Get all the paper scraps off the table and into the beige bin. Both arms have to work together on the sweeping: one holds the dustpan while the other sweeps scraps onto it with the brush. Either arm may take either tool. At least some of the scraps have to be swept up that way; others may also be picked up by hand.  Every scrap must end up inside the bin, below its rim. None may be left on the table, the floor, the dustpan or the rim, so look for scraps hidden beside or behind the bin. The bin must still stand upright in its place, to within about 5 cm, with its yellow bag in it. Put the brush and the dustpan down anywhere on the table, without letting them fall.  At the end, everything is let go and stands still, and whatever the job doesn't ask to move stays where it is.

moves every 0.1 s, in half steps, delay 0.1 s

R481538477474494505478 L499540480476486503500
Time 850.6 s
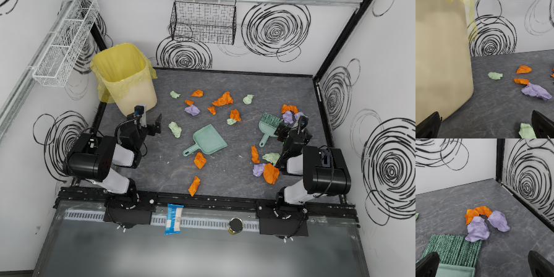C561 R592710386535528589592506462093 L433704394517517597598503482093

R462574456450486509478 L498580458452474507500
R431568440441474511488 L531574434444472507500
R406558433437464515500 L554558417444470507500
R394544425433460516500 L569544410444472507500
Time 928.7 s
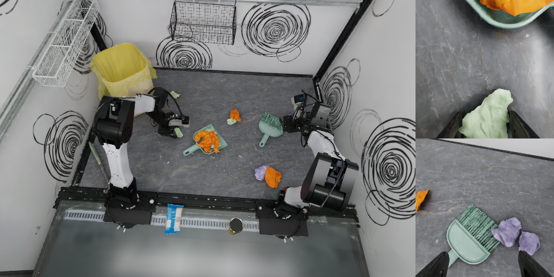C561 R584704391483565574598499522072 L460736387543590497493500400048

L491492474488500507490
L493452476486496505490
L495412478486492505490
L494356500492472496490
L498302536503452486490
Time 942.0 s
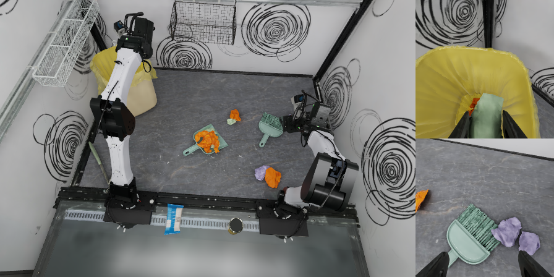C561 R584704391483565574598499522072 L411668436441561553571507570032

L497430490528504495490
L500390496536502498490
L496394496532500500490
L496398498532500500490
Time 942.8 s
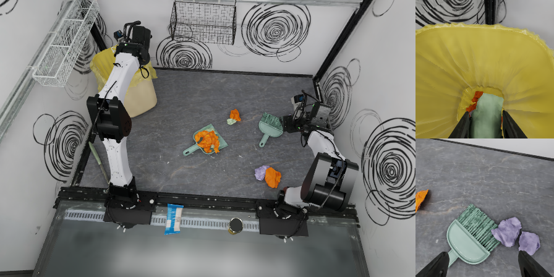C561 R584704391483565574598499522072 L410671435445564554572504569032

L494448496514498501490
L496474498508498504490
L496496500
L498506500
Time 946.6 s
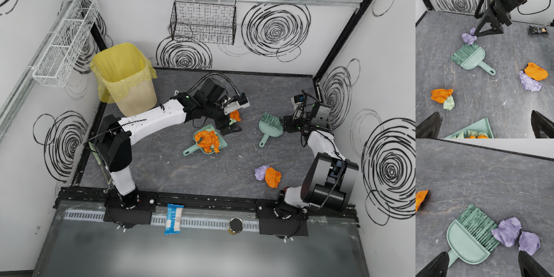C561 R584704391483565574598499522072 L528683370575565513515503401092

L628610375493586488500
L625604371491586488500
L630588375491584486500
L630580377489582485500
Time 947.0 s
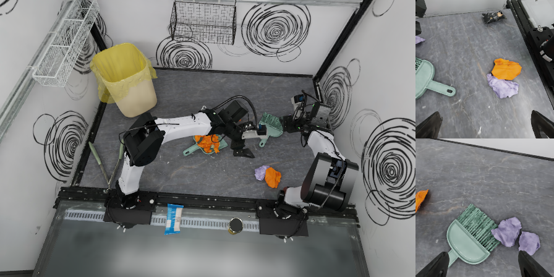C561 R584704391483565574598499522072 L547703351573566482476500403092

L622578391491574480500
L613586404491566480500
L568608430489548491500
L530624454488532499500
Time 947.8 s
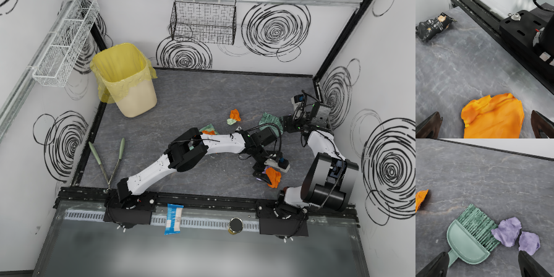C561 R584704391483565574598499522072 L571729333565561454439505421092

L490548497486506503500
L490548499484504503500
L488546497484504505500
L488544497484504505500
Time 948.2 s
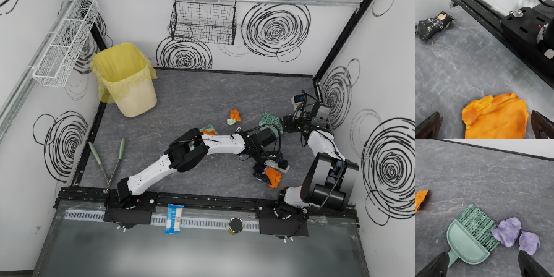C561 R584704391483565574598499522072 L572730334565561454439506421092

L486542493484506505500
L486542493484506505500
L486542493484506505500
L486542493484506505500
L488536493486504505500
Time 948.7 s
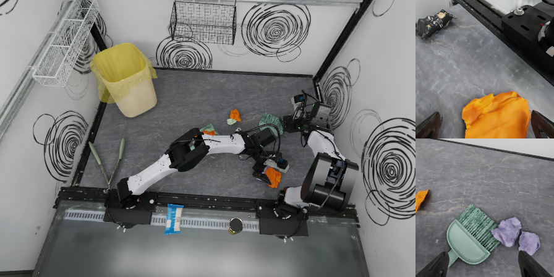C561 R584704391483565574598499522072 L571732334565560453439505421092

L492520492490504503500
L498504494494502500500
L498504494
L500504496
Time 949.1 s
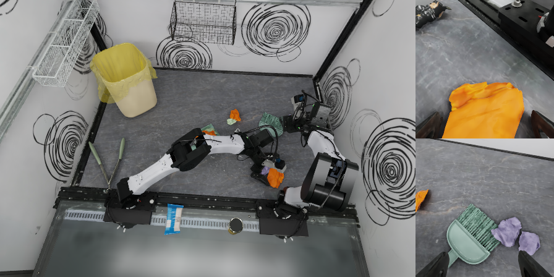C561 R584704391483565574598499522072 L570735334564558449438500422092

hold
hold
hold
R500500500500502500488 L500504500500500502460
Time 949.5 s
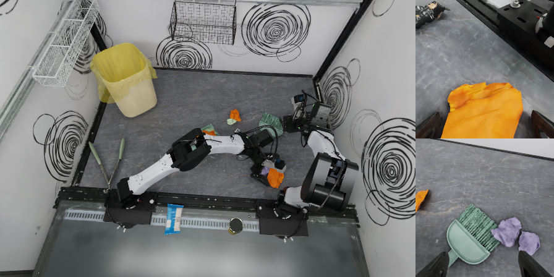C561 R584704391483565574598499522072 L570735333563558449437500422092

R500500500500502500488 L500504500500500502460
R500500498500502500493 L498506500500500502460
L496510502502498504460
L494510502502498504460
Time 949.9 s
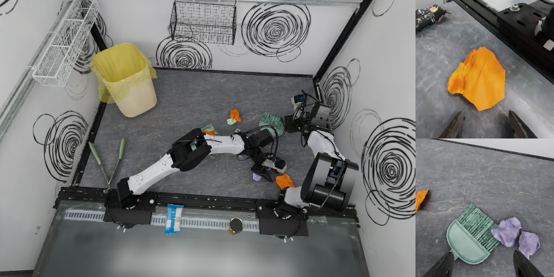C561 R584704391484565574598499522061 L571734333564555447437500423041

L486528507507496512464
L478528503505496516466
L470532504505496522468
L474490507507494520470
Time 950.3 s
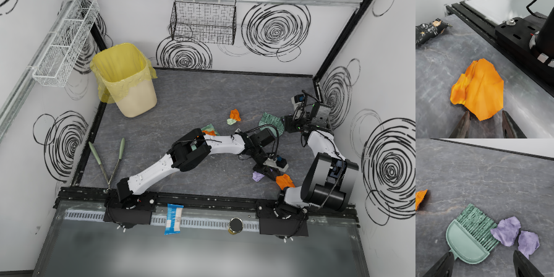C561 R585704391484565574598499521061 L573731332565552445436500423029

L477456513509492520473
L466398540509484510500
L460336570512476497500
R500498502 L427308598514464493500
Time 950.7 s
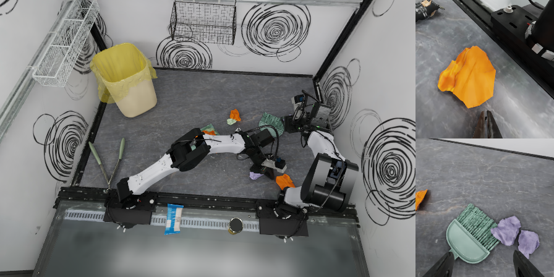C561 R585704391484565574598500521061 L567732332560559446438491422000

R502498504502500500500 L398302614514456493500
R513490511506512498500 L378326611510454495500
R523484521510524497500 L373352603508454500500
R515492511516546497500 L373372595506454502500
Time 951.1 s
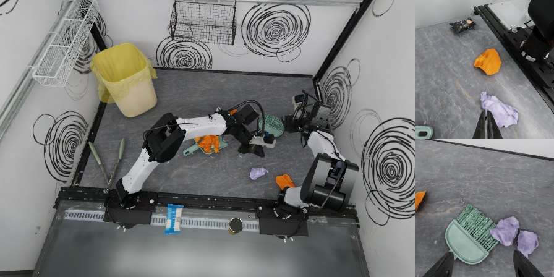C561 R586704392488564576598499517061 L549705351572559463458495409000

R504502502520562499500 L370378589504456504500
R479522483524578503500 L368372587504456504500
R473528477528590505500 L366368585504456502500
R463522482534590508500 L362370581504456502500
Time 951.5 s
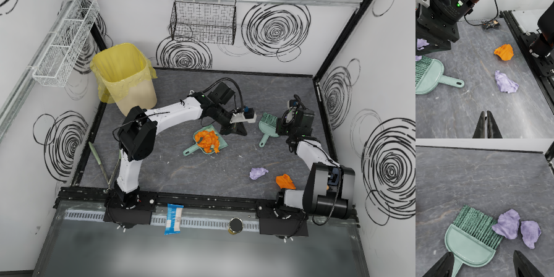C561 R579709389504562579600497496061 L532691365577560478477494403000

R461510490540590508500 L360376575502458504500
R468526504538578506500 L364378575502458504500
R470552508532566504500 L368370579506456502500
R502574500520550501500 L362366583510450501500
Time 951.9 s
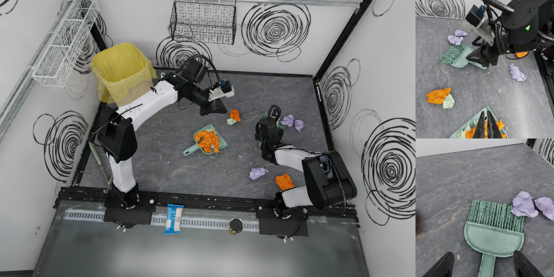C561 R565718386527554580595500468061 L512676381579560494499492400000

R520580495514536499500 L356364582512446501500
R530558496512524499500 L346374582512438503500
R524544501508516498500 L338384581512432503500
R518520505508512498500 L328404573510424503500
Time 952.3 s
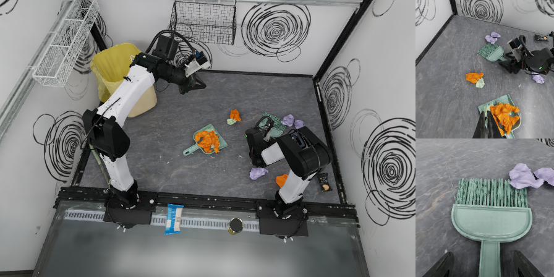C561 R565732384538553576590499456061 L490661398578560519527494404000

R514510507506510498500 L321414567510418503500
R516506503504508496500 L317426560508412506500
R516508501502508494500 L313434556508408506500
R518510499500508494500 L311440554508404506500
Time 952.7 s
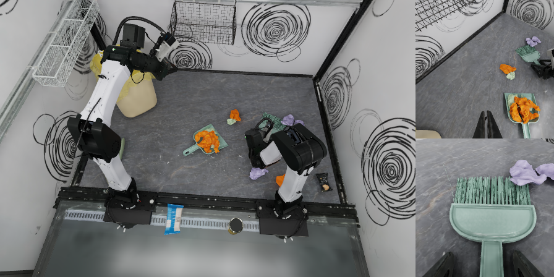C561 R565734385538552577589502455061 L463654411563563547563494423000

R518510497498506494500 L309442554510402505500
R518508497498506494500 L313438556514404505500
R518508497498506494500 L315430556516408507500
R518508497498506492500 L333438559517422509500
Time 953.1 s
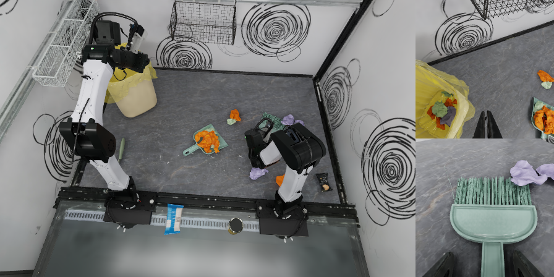C561 R565734385538551577589503454061 L435654420534567566591494459000

R518508495498506494500 L349460562513432509500
R512506497498504494500 L380526550499454510500
R508500500 L406570539489470511500
L441566525490484509500
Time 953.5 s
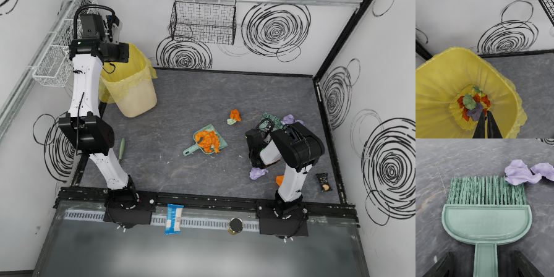C561 R567735385541551576588500452061 L414655428512568572599497487000

L467548518494492506500
L483510513502496508500
L486484509508496508500
L488472507512496507500
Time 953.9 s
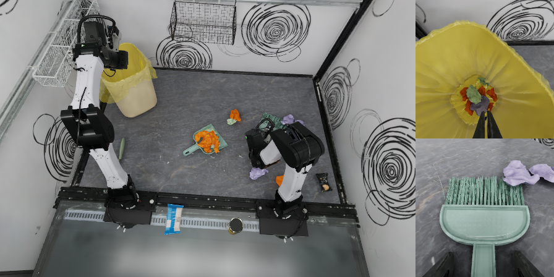C561 R567735385542551575588499452061 L410667430509575566599495491000

L488470507513496509500
L488472505510496507500
L488472503510496507500
L490474503510496507500
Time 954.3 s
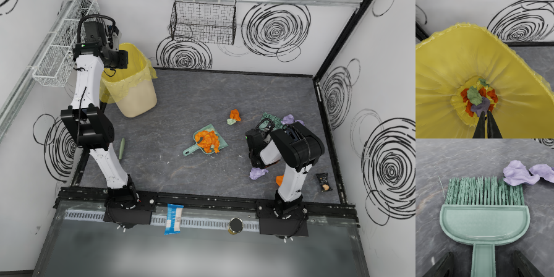C561 R567735385542551575588499452061 L409666431509574567600496491000

L492476500508498506500
L494478496506498506500
L498478494
L500478494
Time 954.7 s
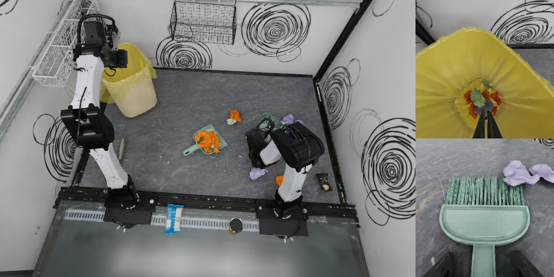C561 R567735385542551575588499452061 L408666432506573568600499493000

L502482494
L502490498
hold
hold
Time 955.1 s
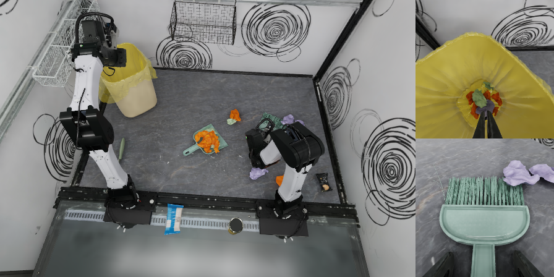C561 R567735385542551575588499452061 L408663431505572570600500493000

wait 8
L508474500508502498540
L514446499516502497540
L547420476524508495540
L581396450532516494521
